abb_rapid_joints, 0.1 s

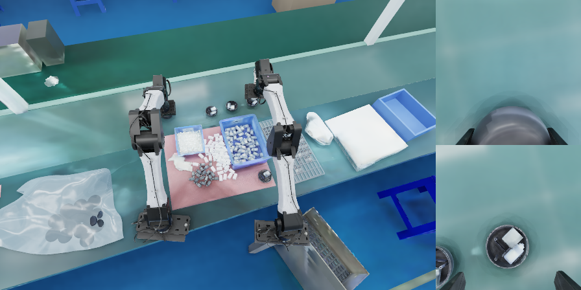R joints 11 151 152 -60 3 4, 609 -121 89, 50 4 -86, 9 -100 0, 78. L joints 9 134 106 -43 -1 -2, 520 309 10, 32 6 -95, 18 -98 -1, 60. Camera -151 32 940, 48 1 -88, 7 -100 2
T_ROB_R: MoveAbsJ [10.8,151.2,151.6,-60.1,3.2,4.4], vmax, fine, tool0;
T_ROB_R: g_MoveTo 78.1;
T_ROB_L: MoveAbsJ [8.6,133.8,105.8,-43.3,-0.7,-1.8], vmax, fine, tool0;
T_ROB_L: g_MoveTo 59.5;

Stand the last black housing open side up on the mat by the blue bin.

T_ROB_R: MoveAbsJ [11.3,150.1,150.9,-61.3,-0.4,7.8], vmax, fine, tool0;
T_ROB_R: g_MoveTo 77.7;
T_ROB_L: MoveAbsJ [8.5,132.0,108.3,-47.0,-0.5,-2.2], vmax, fine, tool0;
T_ROB_L: g_MoveTo 50.0;
